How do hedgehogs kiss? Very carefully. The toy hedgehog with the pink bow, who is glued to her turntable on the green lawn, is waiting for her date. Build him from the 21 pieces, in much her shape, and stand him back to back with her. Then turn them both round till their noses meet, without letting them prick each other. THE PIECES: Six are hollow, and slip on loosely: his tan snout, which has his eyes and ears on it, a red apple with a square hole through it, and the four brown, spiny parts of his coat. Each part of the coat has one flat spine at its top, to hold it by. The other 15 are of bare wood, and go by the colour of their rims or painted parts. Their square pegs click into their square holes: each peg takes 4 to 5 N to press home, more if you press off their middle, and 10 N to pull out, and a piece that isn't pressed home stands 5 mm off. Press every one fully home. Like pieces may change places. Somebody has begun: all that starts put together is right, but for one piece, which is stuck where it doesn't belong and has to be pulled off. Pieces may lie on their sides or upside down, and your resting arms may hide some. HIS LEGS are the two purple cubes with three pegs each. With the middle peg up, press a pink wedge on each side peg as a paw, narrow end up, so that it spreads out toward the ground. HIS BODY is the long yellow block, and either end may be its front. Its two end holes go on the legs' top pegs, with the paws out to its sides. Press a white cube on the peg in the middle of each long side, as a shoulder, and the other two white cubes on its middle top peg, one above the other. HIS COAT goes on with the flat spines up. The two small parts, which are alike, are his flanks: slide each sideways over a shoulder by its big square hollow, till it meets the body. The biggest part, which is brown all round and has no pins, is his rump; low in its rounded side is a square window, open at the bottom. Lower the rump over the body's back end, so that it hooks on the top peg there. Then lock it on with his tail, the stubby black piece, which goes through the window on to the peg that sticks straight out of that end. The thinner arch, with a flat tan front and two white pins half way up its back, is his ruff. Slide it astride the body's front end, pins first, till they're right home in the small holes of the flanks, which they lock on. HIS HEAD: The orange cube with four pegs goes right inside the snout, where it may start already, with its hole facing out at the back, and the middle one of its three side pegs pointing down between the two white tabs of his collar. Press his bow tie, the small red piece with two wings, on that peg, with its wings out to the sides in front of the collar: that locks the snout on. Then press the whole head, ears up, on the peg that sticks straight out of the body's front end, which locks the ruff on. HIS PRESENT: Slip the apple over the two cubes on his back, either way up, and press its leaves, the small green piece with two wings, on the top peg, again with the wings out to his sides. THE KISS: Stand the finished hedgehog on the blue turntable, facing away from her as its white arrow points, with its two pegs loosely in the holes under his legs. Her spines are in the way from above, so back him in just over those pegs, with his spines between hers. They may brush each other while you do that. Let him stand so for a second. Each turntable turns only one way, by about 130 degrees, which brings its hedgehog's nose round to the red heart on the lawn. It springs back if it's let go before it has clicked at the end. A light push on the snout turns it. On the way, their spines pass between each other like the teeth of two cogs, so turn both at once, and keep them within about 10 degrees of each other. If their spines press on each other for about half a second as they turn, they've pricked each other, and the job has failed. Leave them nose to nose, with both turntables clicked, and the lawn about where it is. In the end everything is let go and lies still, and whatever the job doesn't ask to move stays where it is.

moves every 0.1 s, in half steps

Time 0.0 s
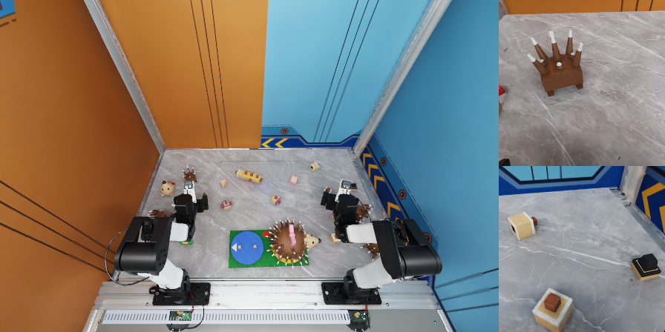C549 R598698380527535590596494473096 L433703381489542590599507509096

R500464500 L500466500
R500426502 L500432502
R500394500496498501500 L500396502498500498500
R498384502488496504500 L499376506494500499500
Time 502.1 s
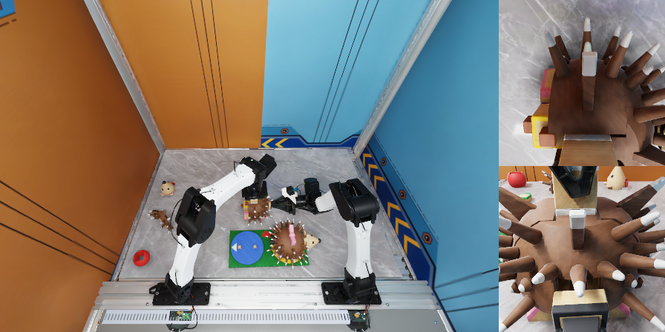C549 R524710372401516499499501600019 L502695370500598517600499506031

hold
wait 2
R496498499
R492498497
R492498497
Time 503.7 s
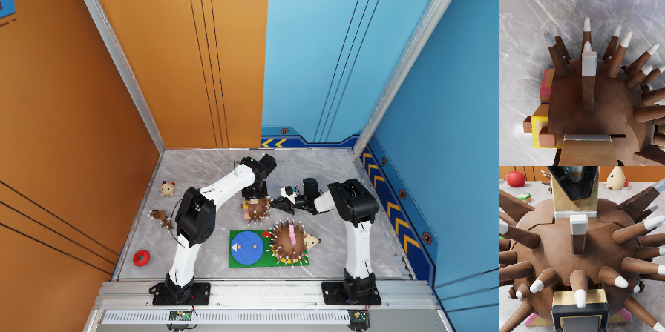C549 R522710371401517499499500600019 L502695370500598517600499506031

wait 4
R498498502
R492498501
R488498502
R488498500
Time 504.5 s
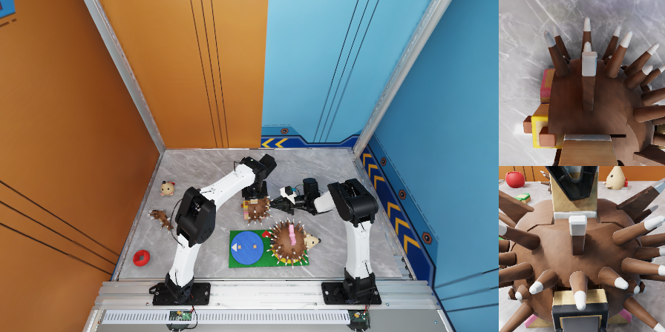C549 R522710371401517499499501600019 L502695370500598517600499506031

R490500499
R494500501
R494500501
R494500501
R494500501
R496500501
R496500501
R496500501
R496500501
R496500501
hold
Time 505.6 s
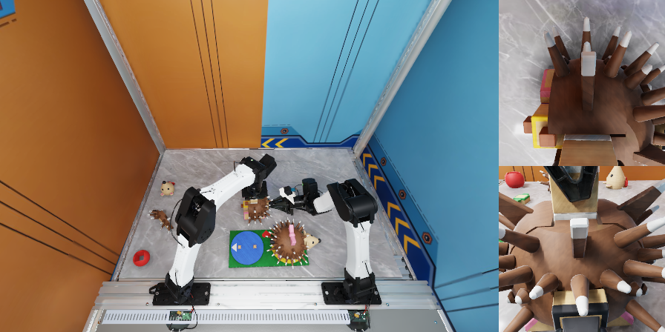C549 R521710371401517499499501600019 L502695370500598517600499506031

hold
hold
hold
hold
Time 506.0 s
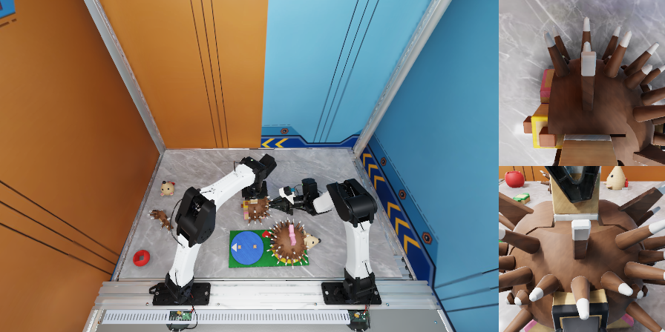C549 R521710371401517499499500600019 L502695370500598517600499506031

hold
R481496493500496502490 L504526487490502501490
R466494484502492502490 L507550477482502502490
R468492484504492501490 L507552475482502502490
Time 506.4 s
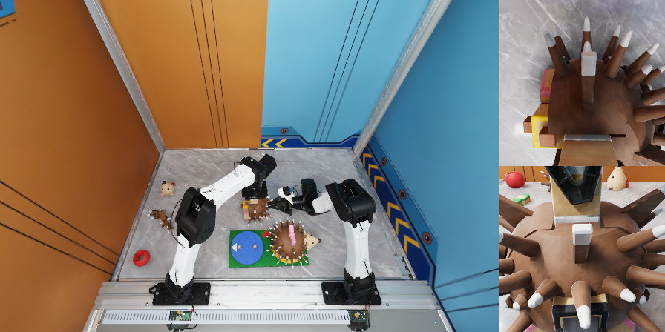C549 R520710371401517499499500600019 L502695370499598517600499506031

R463490481504490501490 L513548478484502500490
R460488475505486503490 L522548481486504498490
R462488475505486503490 L520548481486504498490
R465488477505486503490 L518548483486502498490
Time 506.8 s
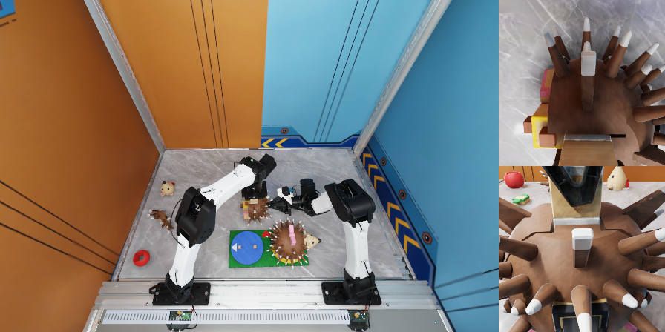C549 R519710371401517499499500600019 L502695370499598517600500507031

R465488477506486503490 L520548483486502498490
R465488477506486503490 L520548483486502498490
R478492485504492501490 L515534488490502497490
R489494491502494502490 L509526493492502499490
R497498496502498500490 L505518495494500499490
R502498500 L504512497496500501490
R506500503500502500490 L504508497498500500490
R511502505 L502502500
R515504508500504498490 L502500500500500500490
R508502503
R500500500500500500490
R500500498
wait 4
R502500502502500500526 L502500500500500500526
R502500502502500500526 L502500500500500500526
R500500500500500500521 L502500500500500500522
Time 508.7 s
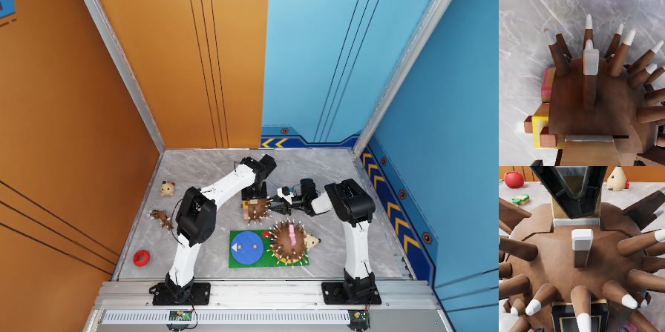C549 R519710371401517499499500600044 L502696370498599516600501507056

L502494502
L503490504
L503490504
R518500500 L506460499505500495500
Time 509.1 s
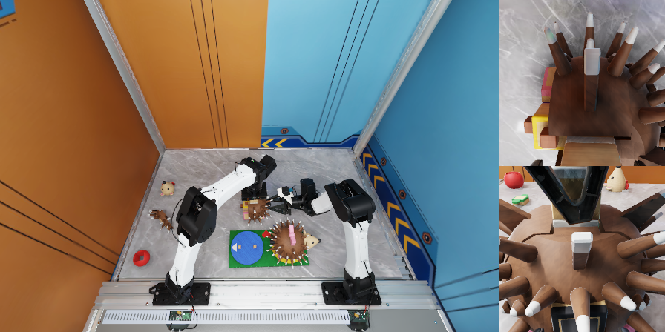C549 R519710371401516499499499600044 L502696370498599516600501507056

R532498500 L509432493507500495500
R542496498 L511408490507500493500
R550488497 L488404484507506495500
R552480493 L456410476506512497500
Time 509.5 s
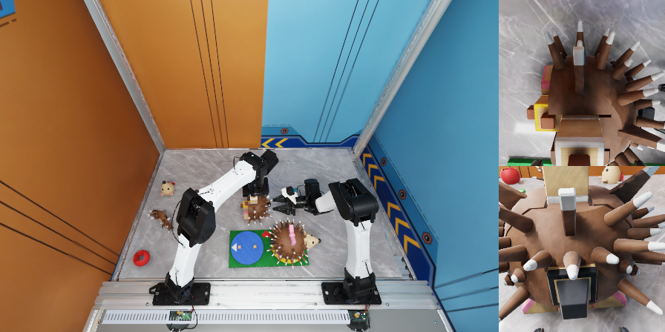C549 R525712372402518501501503600044 L503688369500598518600499506056

R541472490504494501500 L446426473504512499500
R525470493506494503500 L428446477504516497500
R509472493506494503500 L415470481504520497500
R501474492505494503500 L405490483502522500500
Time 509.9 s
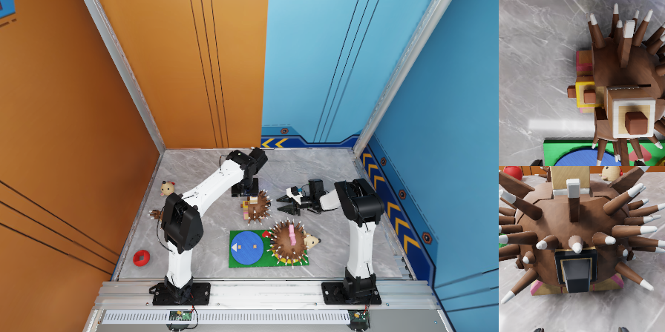C549 R529712372402519501501502600044 L491683365499599515600501500056

R501474496505496503500 L439486494507520495500
R500472498505496505500 L448486501511522492500
R500472498507496505500 L446490501511524492500
R500472498507496505500 L425498498507526495500
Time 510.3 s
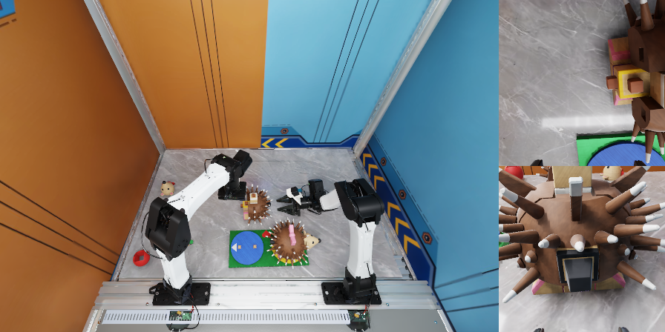C549 R529712371402519500501503600044 L481685363499599514600502493056

R500472498505496505500 L438490502509522495500
R500472498505496505500 L440492502511524492493
R500472498505496503500 L439494498511526492493
R500472498505496503500 L427500496509526495500
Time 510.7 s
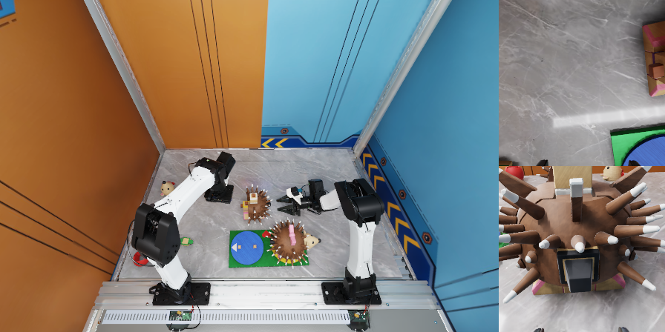C549 R529712371402519500501503600044 L467687361501599512599501485049

R500474498505496503500 L439494500509522495500
R500472500506496503500 L443494500511526494500
R500472500507496505500 L439494498511528494500
R500470500507496505500 L425496494511530494500
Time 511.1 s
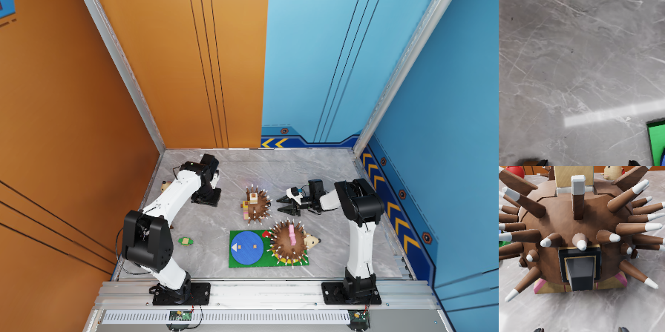C549 R529712371402519500501503600044 L457689359502599511598501478049

R500470502507496505500 L445490499511524494500
R500470500507496505500 L447492499513526494494
R500470500507496505500 L443494498511528494494
R500470502507496505500 L428498492512530496500
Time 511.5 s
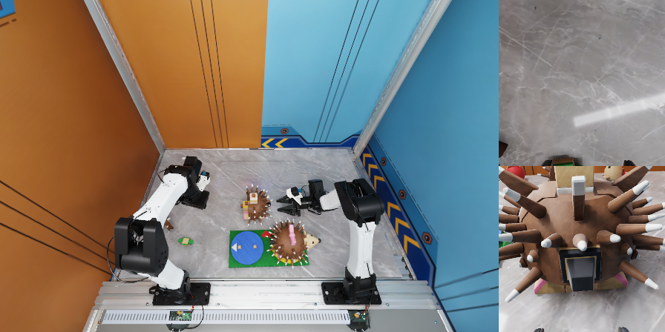C549 R529712371402519500500503600044 L444691357504599511595500470044

R500470502507496505500 L443494498512524496500
R500472502506496503500 L447494497512528496500
R500472502506498503500 L443496496512530496500
R500472502506498503500 L428500492512530496500
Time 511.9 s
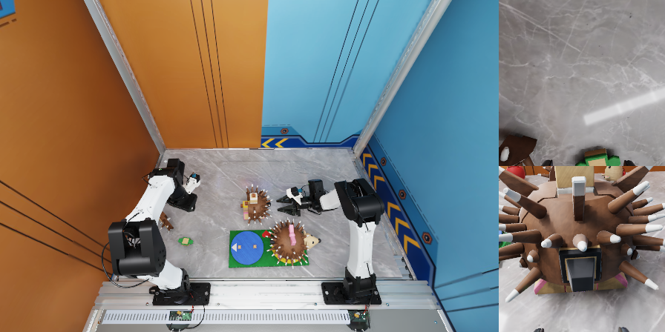C549 R529712371402519500500503600044 L432692356505599510593499462044

R500472500506498503500 L445496493512524498500
R500472500506498503500 L449494497514528498494
R500472500506498503500 L443496498514530496494
R500472500505498503500 L428500494512530496500
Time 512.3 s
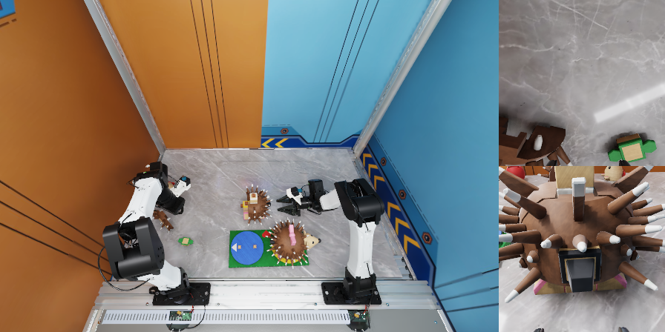C549 R529712371402519500500502600044 L423693354507599511589499455038

R500472500505498503500 L445500495510524499500
R500472500505498503500 L449504499508528497500
R500472500505498503500 L448506501508530497500
R500472500505498503500 L437506500510526497500
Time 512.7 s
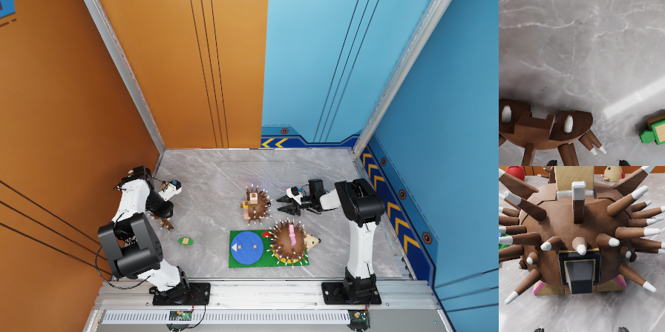C549 R529711371402518500500501600044 L411696351508599510585498447038

R500476500505498503500 L440500502510524499500
R502486498 L467492509512522498500
R501498496 L476490513512520498500
L477492511510516499500
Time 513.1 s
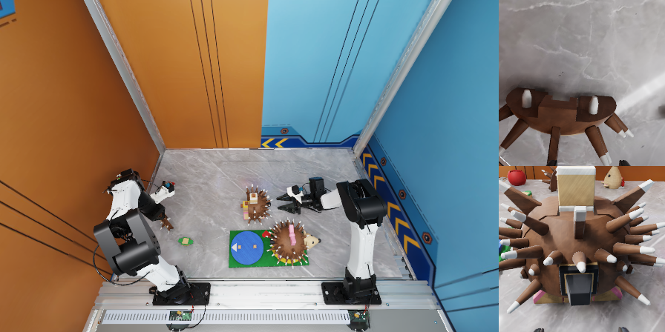C549 R529708372402517500500499600044 L404696350509599510581498441038

L473494508510514497500
L475494507508512497500
L481492507510512497500
L485492508510510497500
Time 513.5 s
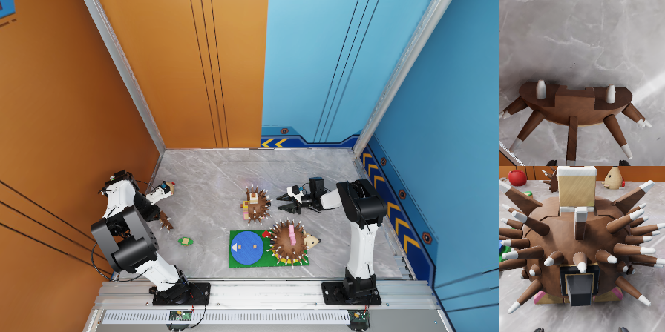C549 R529708371401517499499499600044 L399697350509599510579499438038

L485492508510510497500
L485492508508508497500
L487492510508508499500
L493490509508506499500
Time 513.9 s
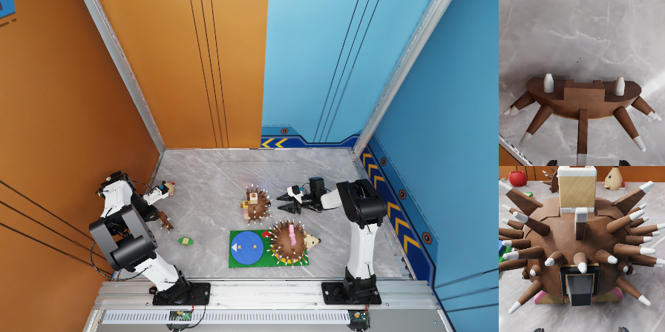C549 R529708371401517499499499600044 L397698350510599510577499436038

L497490508508506497500
L499490508508504497500
L499490508508502497500
L501490508508502497500
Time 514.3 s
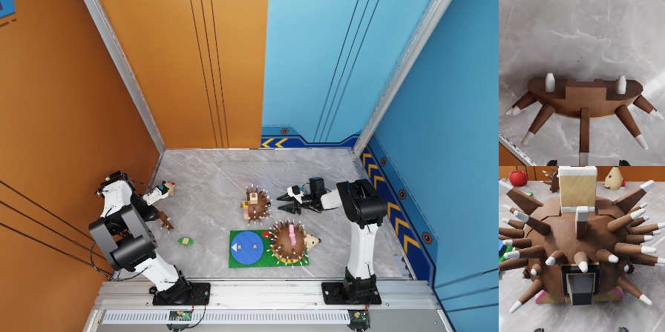C549 R529708371401517499499500600044 L397697350510599510577499436038

L501490508508502497500
L501490508508502497500
L501490508508502497500
L501490508508502497500
L501492508506502497500
L501492506
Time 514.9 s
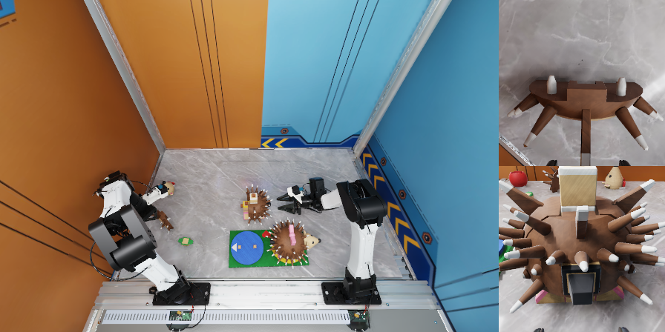C549 R529708371401517499499500600044 L397697350511599512576500435038

L501494504
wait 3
L503512504
L505526505
L507536505
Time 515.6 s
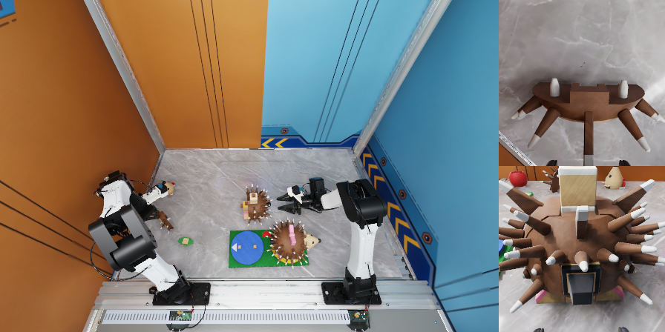C549 R529708371401517499499500600044 L397697351511599513576500435038

L508542503
L508540503498502498500
L507536505
L509534505
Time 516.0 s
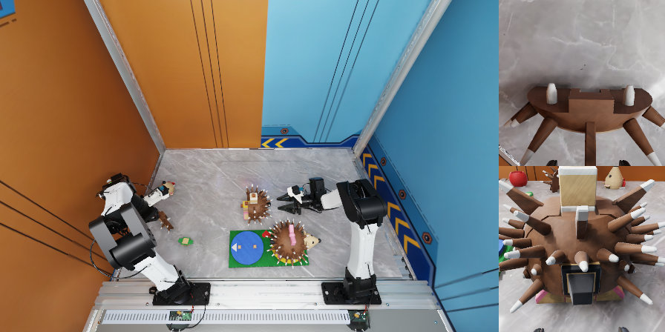C549 R529708371401517499499500600044 L396701351511599513576500435038

L510534503
L510534503
L510530503
L510524503
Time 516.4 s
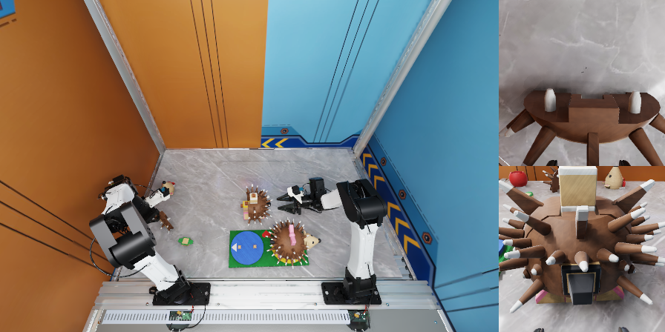C549 R529708371401517499499500600044 L396704352511599513576500435038

L512520500
L512516500
L512516498
L512516496
L512516496
L512516496
L512516496
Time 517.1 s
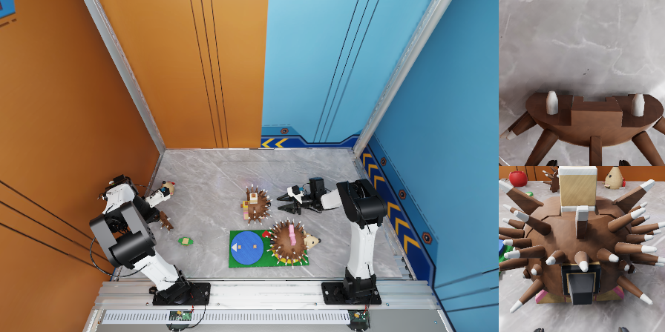C549 R529708371401517499499500600044 L396704352511599513575501434038

L512516496
L510512497
L506508499
hold
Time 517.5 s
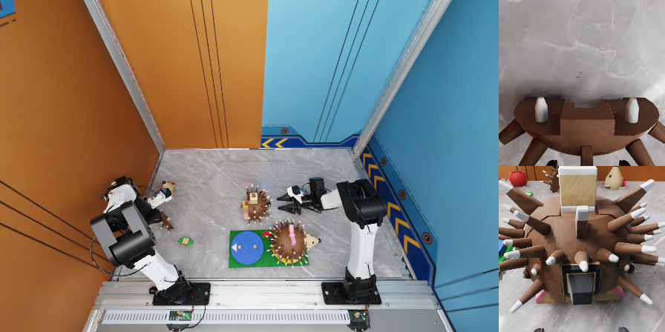C549 R529708371401517499499500600044 L398706351512599512575499434038

hold
hold
L502502500500498500463
L502502500500498500463
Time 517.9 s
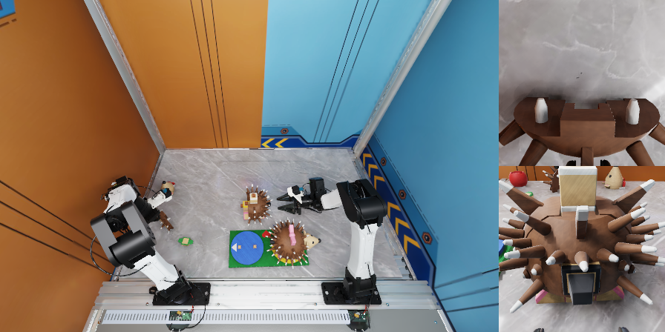C549 R529708371401517499499500600044 L398706352512599512575499434011

L502500500500500500485
L500500500500500500495
L500500500500500500495
L502500500500500500495
L502458498
L502414498
L523406517502508502495
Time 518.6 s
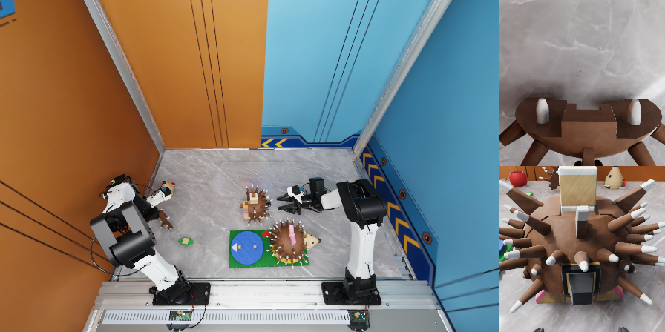C549 R529708371401517499499500600044 L398702352512599512575499434007

L547414532504516501495
L567440529502520500495
L574462528500522500495
L571474531500522500495
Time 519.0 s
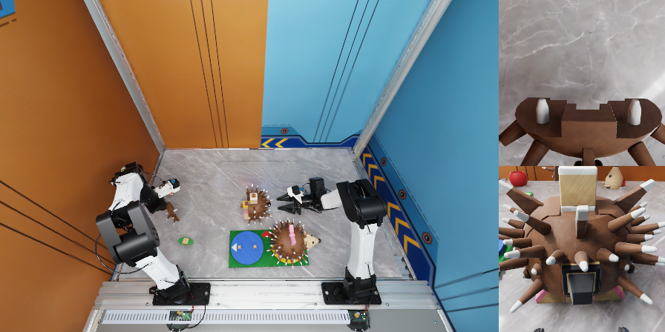C549 R529708371401517499499500600044 L408696358514599510566499425007

L572482539502522502495
L551486531502516502495
L550494530502516502495
L554498529502516502495
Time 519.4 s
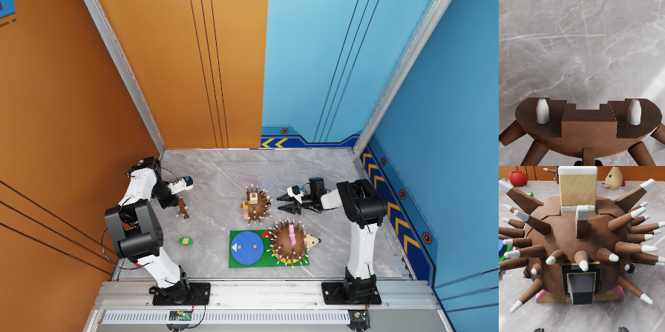C549 R529708371401517499499500600044 L419696363515599508556498417007

L567500535502520502495
L554496529502516502495
L552494529504516501495
L558490528506518503495
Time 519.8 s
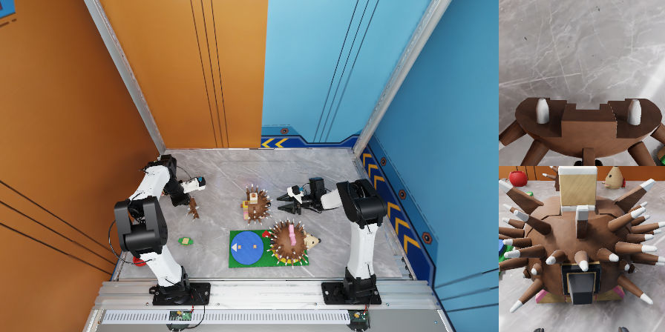C549 R529708371401517499499500600044 L430697365516599504547496412007

L571490531506520503495
L558490526506518501495
L556492523506516501495
L557492521506516501495
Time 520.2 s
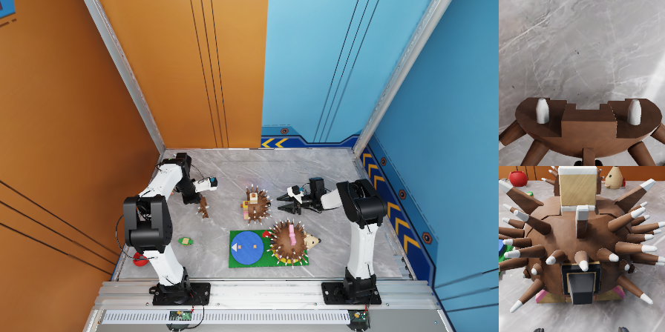C549 R529708371401517499499500600044 L441698367517599503536496407007

L573492520506520501495
L561490520506516501495
L560490514506516501495
L562490512506516501495
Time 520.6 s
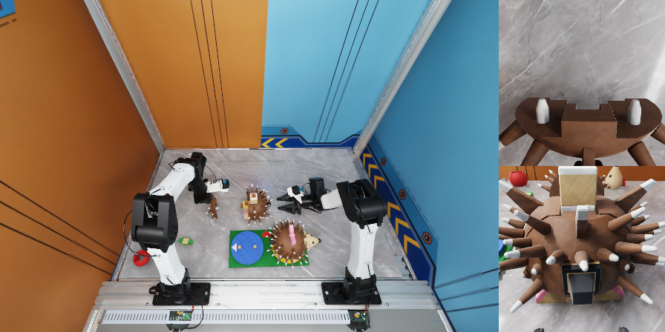C549 R529708371401517499499500600044 L453699367517599501524496403007

L574492510506518501495
L562492512506516501495
L556492511506512501495
L548490512508510501495
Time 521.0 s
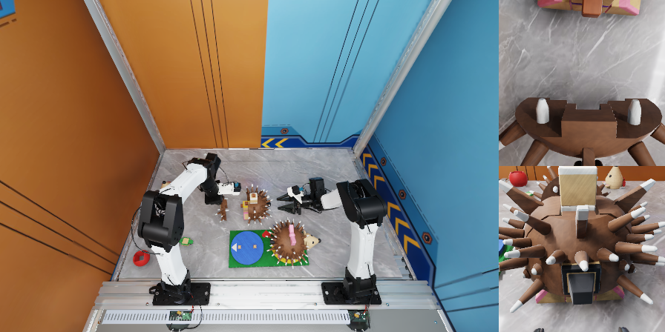C549 R529708371401517499499500600044 L465700366517599499514496401007

L548488514508510501495
L546488514508512501495
L538488515508508501495
L520490515506504501495
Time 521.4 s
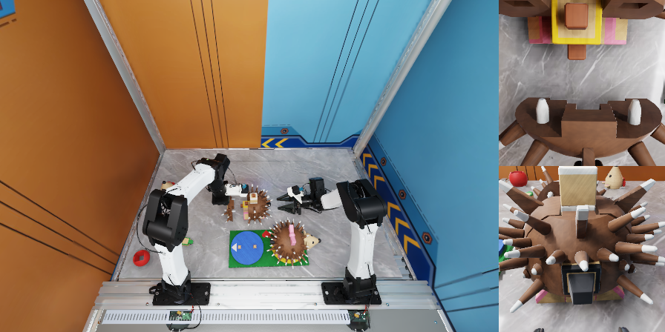C549 R529708371401517499499500600044 L472700366517598498507497400007

L516488516506500501495
L515488518506500501495
L519488518506500501495
L518488516506500501495
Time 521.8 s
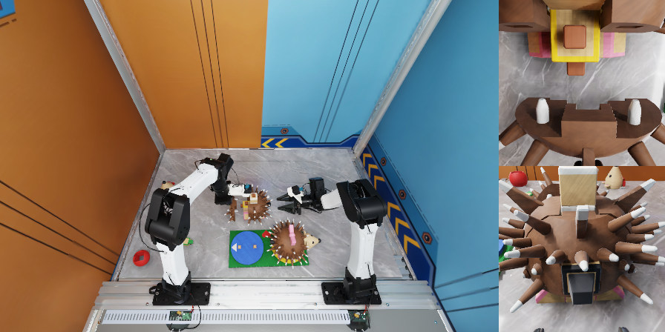C549 R529708371401517499499500600044 L475700366517598498506497400007

L516488516506500501495
L516486516506498501495
L512486516506498501495
L506488517506498501495
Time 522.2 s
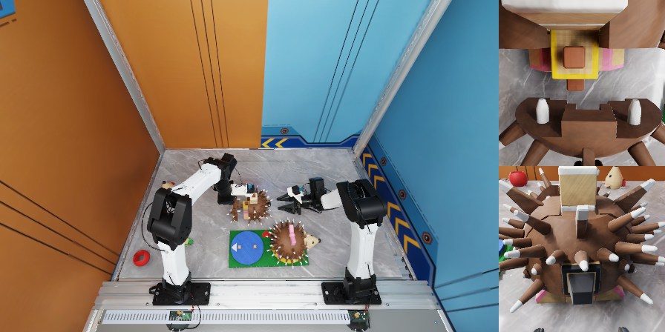C549 R529708371401517499499500600044 L478700366518598498506497400007

L502488516506498501495
L498488516506498501495
L498488516506498501495
L498488516506500501495
L498488516506500501495
L498488516506500501495
L498488516506500501495
L500488516506500501495
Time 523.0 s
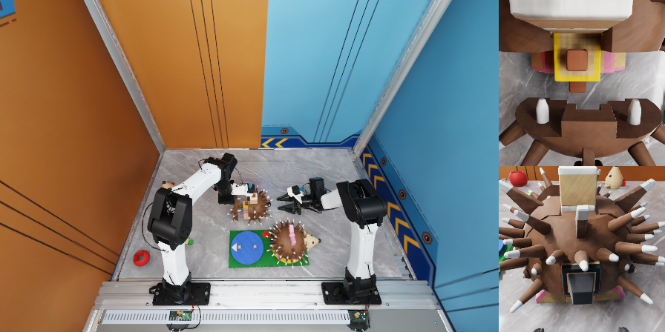C549 R529708371401517499499500600044 L478699367518598499506498400007

L498490512
L497496506
L495498505
L495498505
L495498505
L495498505
L495498505
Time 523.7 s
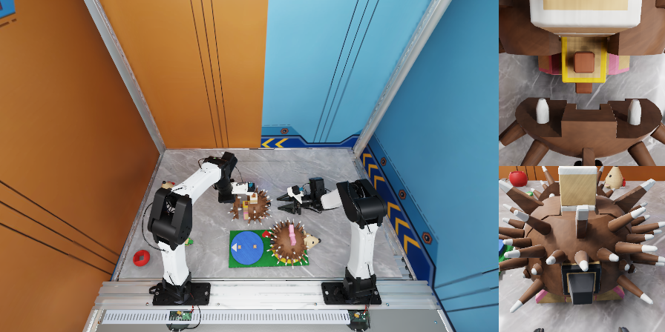C549 R529708371401517499499500600044 L478698368518598500506499400007

L497498505
hold
hold
hold
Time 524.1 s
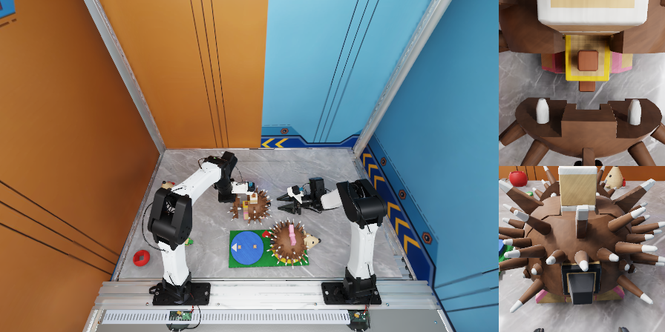C549 R529708371401517499499500600044 L478698368517598501507500400007

hold
L504502499
L510502501
L516502500
L514502500
L510500499
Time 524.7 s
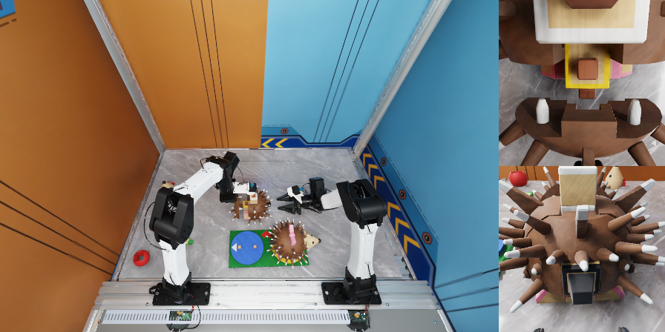C549 R529708371401517499499500600044 L479699368517599501506500400007

L504500499
hold
hold
hold
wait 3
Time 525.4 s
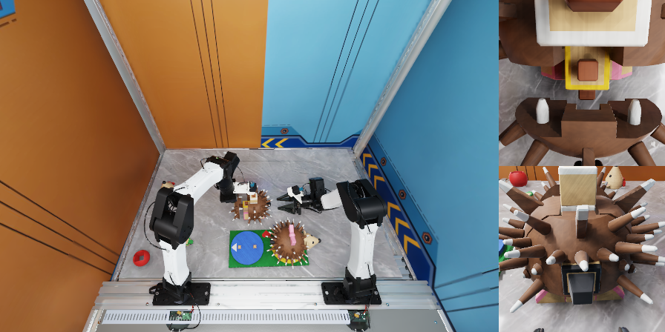C549 R529708371401517499499500600044 L480699368517599501506500400007

L508500501
L514498502
L515498504
L515500504
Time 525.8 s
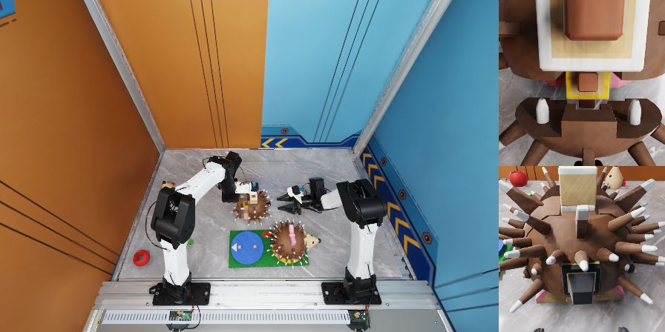C549 R529708371401517499499500600044 L482698368517599501506500400007

L514500502
L512502500
L508500501
hold
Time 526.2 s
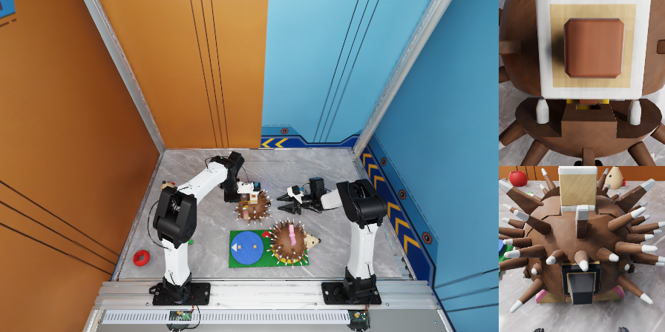C549 R529708371401517499499500600044 L484699369517599501506500400007

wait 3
L502504500
L508508499
L510510499
L508508499
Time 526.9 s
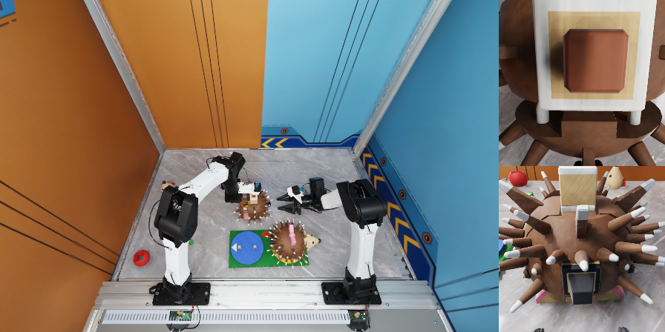C549 R529708371401517499499500600044 L484699368517599500507499400007

L504504501
hold
hold
L508500503
L514500502
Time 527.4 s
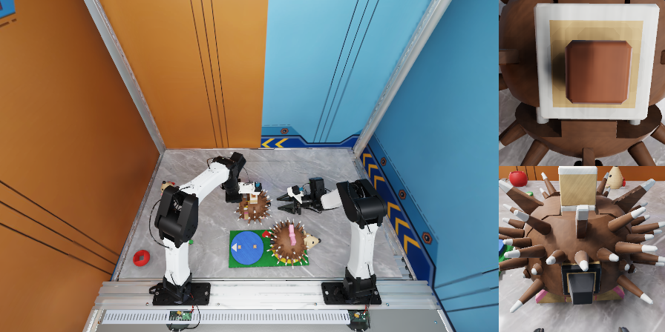C549 R529708371401517499499500600044 L485700369517599501507500400007

L516500502
L518498502
L518500502
L518500502
